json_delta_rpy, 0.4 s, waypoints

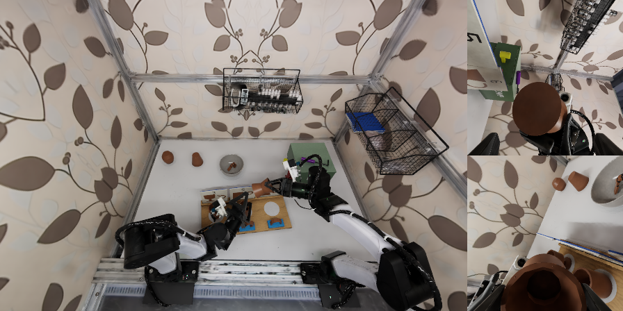R 274 -80 224, 33 91 -25, 39 -38 -84, 63. L 218 12 202, 85 -52 8, 3 21 98, 81. Camera -124 55 898, 63 1 -77, 1 -100 -1

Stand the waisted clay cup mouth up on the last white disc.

{"right": {"position": {"x": -4.1, "y": -14.8, "z": -25.6}, "rotation": {"roll": -22.1, "pitch": -0.5, "yaw": 1.2}, "grip": 0.60}, "left": {"position": {"x": 1.8, "y": 5.6, "z": -1.2}, "rotation": {"roll": 0.9, "pitch": -0.2, "yaw": 1.6}, "grip": 0.88}}
